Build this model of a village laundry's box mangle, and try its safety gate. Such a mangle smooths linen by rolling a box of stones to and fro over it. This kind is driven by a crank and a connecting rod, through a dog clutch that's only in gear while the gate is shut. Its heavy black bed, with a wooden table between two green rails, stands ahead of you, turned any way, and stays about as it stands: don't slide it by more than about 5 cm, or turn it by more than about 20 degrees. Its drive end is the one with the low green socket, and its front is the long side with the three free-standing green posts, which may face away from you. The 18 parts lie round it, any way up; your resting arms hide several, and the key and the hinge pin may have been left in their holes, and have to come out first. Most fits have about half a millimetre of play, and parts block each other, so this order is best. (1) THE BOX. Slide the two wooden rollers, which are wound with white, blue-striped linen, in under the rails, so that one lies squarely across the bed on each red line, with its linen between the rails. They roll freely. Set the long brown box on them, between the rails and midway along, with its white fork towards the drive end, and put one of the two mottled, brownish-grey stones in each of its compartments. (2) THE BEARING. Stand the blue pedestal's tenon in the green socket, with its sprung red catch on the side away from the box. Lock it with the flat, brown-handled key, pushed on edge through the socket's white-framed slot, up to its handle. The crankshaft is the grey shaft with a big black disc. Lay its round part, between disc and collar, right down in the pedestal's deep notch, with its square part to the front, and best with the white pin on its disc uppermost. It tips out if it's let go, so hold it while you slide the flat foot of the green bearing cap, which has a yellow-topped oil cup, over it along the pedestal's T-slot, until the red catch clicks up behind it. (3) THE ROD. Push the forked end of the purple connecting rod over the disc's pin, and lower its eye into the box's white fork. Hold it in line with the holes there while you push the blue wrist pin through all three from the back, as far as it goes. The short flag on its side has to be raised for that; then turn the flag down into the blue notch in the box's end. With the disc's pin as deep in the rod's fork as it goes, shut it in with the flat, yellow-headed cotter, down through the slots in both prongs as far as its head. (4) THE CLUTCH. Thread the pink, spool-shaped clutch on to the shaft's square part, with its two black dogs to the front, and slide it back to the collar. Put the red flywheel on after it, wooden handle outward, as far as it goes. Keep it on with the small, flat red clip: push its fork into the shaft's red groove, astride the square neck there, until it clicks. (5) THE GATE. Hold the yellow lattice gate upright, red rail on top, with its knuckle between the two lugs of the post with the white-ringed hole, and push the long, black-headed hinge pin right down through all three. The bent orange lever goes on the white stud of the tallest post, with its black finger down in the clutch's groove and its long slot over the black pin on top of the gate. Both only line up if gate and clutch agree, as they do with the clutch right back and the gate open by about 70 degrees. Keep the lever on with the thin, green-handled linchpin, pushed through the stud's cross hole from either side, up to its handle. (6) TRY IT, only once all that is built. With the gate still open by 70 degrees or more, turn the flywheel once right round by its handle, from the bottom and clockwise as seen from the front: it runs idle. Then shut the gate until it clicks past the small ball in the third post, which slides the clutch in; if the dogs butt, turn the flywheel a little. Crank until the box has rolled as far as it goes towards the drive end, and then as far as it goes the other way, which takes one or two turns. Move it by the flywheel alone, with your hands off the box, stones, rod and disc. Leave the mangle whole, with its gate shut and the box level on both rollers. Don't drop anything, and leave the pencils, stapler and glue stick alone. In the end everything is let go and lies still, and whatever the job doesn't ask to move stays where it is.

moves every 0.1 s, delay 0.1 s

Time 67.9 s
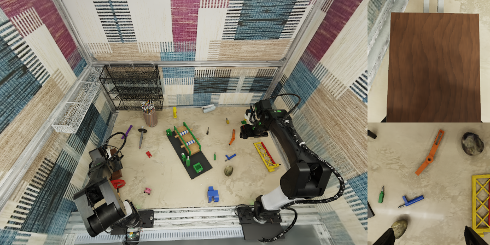C551 R585673369491595530599504515077 L400710342481586547591497542064

R465480517521480507500 L531490519509499487490
R466482516520481506500 L537487522510499484490
R472484513517484505500 L531488518509498486490
R472482511517485505500 L532486517508498486490
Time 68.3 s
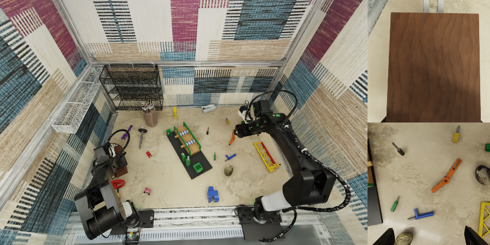C551 R576669373479587544594505534077 L410708348492584554589482541064

R472481510517485505500 L534485517508498485490
R473482508516486505500 L534485516507499486490
R473481507517486505500 L536483515507500484490
R473481506517485505500 L537482514507500484490
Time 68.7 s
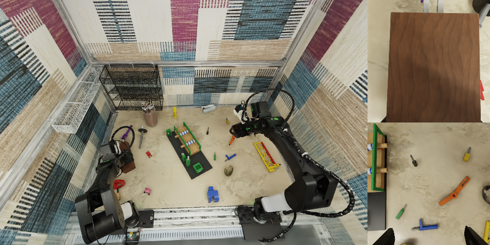C551 R569666375471581550589504545077 L421704353503580559586467539064

R474481505517486504500 L538481514506501484490
R473479505518485504500 L541480512506502483490
R472478504518485505500 L541479510505502482490
R473478503518485505500 L540479508504502483490
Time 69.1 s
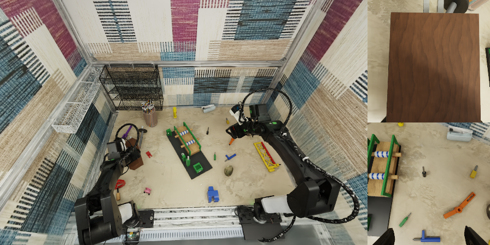C551 R563664375462574556583500556077 L434700355517576563580452535064

R473477501518485505500 L542478506503502482490
R472476499519485504500 L543478504503503482490
R473476499518485504500 L541479502502503482490
R473475498519485504500 L541479500501503482490
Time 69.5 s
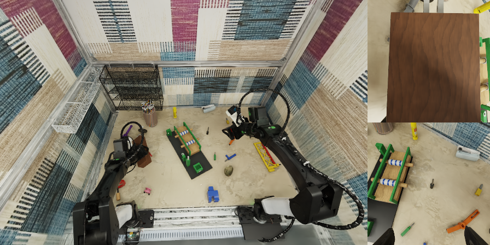C551 R557660374453566559576495565077 L447694356532570564572438531064

R474475497519485505500 L541479498500504482490
R475477495518486505500 L539479498500504483490
R475475494519486505500 L540477495499505483490
R474473493520485505500 L540476494498505482490
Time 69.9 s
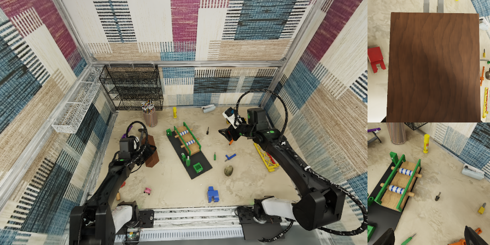C551 R551657373445557561568488573077 L459690354546565561563428530064

R476474493519486504500 L538476493498505483490
R476474492520486504500 L538476491497506483490
R476474490521485504500 L539475488497507483490
R478477490520486504500 L535476489497507484490
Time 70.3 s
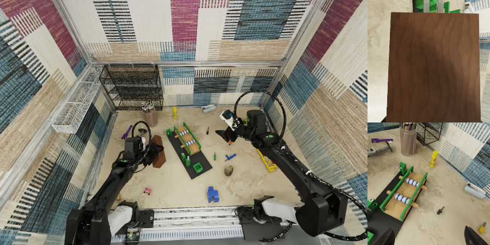C551 R545654371437548561559480578077 L471685350559559554552420530064

R477476488521486505500 L535474488496508483490
R476476487523485505500 L536473487496509482490
R479478488521487505500 L531475489497508485490
R478480486523486505500 L532473486496510483490
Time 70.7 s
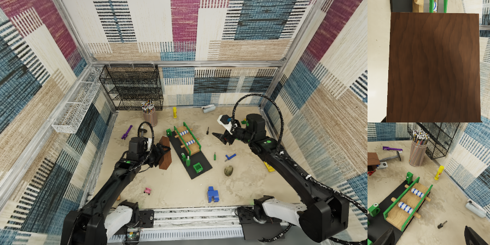C551 R540652367428538559550470581077 L481680346572552546542415531064

R477482483525485506500 L533470486495512482490
R476488477528483506500 L535467485493514480490
R476490474530483507500 L535466485492516479490
R478491470531483507500 L531469486490516480490
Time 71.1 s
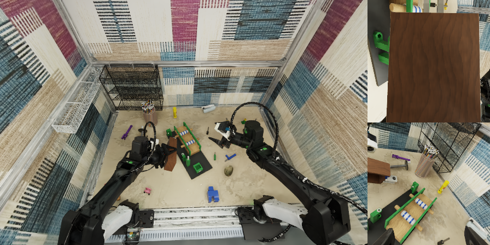C551 R534655362420526554541457581077 L490672341584542534530411534064

R480491467532483508500 L529473487488516481490
R484491463532484508500 L527475487486516483490
R487492460533484508500 L526476487484516484490
R488493457531485508500 L526478487482515486490
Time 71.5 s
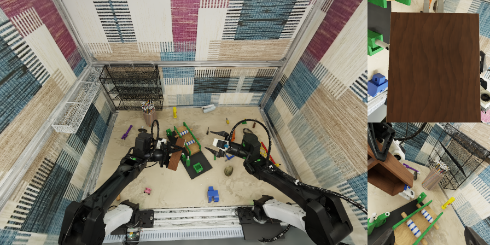C551 R529661352412513545531442576077 L498666338594531518521412543064

R490493459529487508500 L524481487482513489490
R493489467524490507500 L519485489485511492490
R494491475518492506500 L516487491487509494490
R495494481512494504500 L515490493488508495490
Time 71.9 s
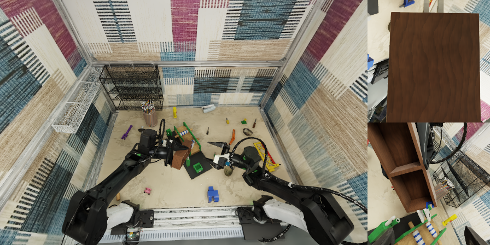C551 R527663342407502537525431567077 L504662335597524504518418555064

R494501483508495502500 L514492493488508496490
R495504485505496501500 L513493494489507497490
R496503489504497501500 L510494495492506498490
R498500493504498501500 L509495496494505498490
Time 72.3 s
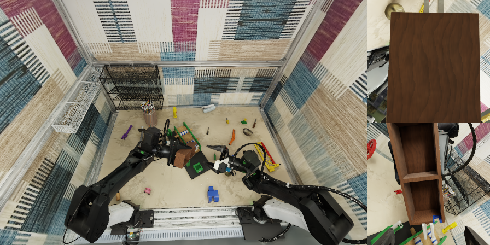C551 R525666337405500533522428566077 L507660334598522497519424562064

R499497496504499502500 L509496496494505498490
R499496496504499502500 L510497496494506499490
R499497496503499502500 L511496496494506499490
R499497496503499501500 L511496496495506499490
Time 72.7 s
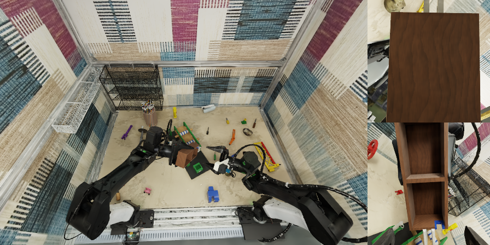C551 R525666337405500532523428565077 L509659333598521494520426565064

R499497497 L508498495495505499490
R500498498 L505500496496504499490
L503500498497503499490
L503500499498503499490
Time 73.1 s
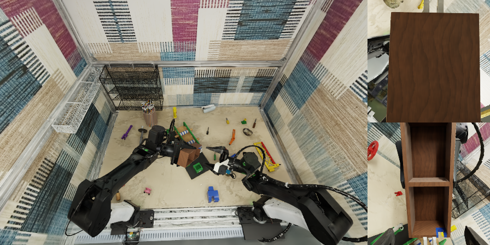C551 R525665336405498532523427564077 L511658333597520491521428566064

L502500499499503499490
L502500499499503499490
L502500499
L501499499
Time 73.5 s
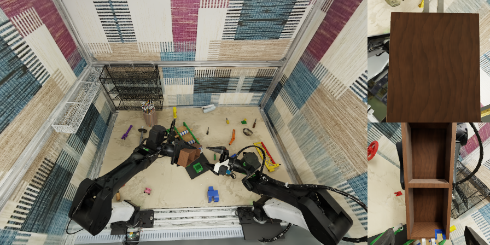C551 R525665336405498532523426564077 L512659333597520489522429567064

hold
hold
hold
hold
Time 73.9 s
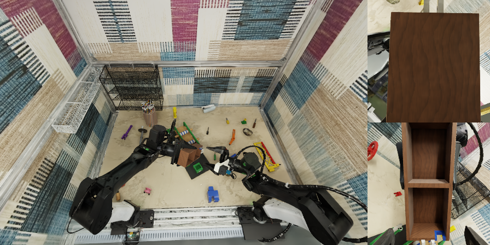C551 R525665336405498532523426563077 L512658332597519488522429567064

hold
R493499504500500501500
R487497507500501502500
R482497509
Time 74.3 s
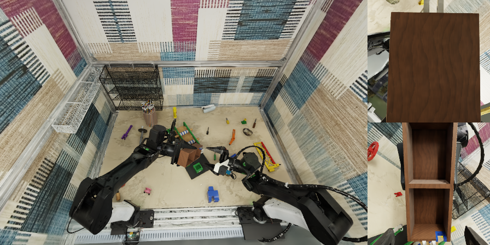C551 R523666336405499530521427565077 L512658332597519488522429567064

R482492511501502503500
R487487512502503504500
R489487511502503503500
R490489510501502503500
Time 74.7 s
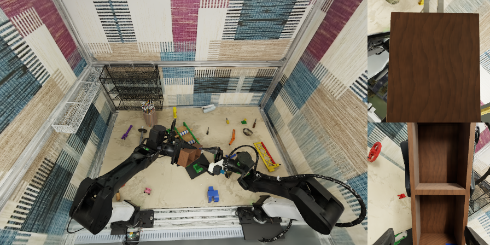C551 R518667337405499530521427565077 L512658332597519488522429567064

R489490510501502502500
R491492509
R491493508
R489493506500500502500 L501500498
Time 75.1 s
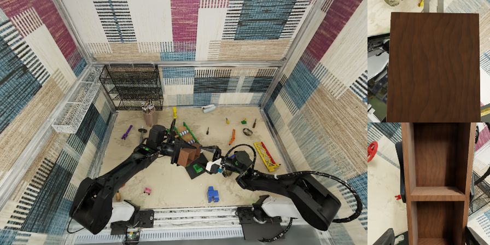C551 R517667338405499531522427565077 L511659333597520489522429567064

R488492506 L501499497
R489492504 L502499495
R491491502 L502498494499503499490
R491491501501498502500 L502498493499503499490
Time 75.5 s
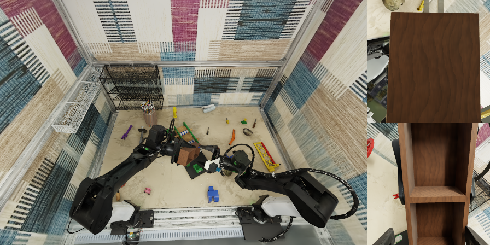C551 R516667340406499533523427565077 L511659335597521492521429567064

R492491501501497502500 L502498493499504499490
R492491501501497502500 L502498492499504499490
R492491501501497502500 L502498492499504499490
R492491500500497502500 L502498492499504499490
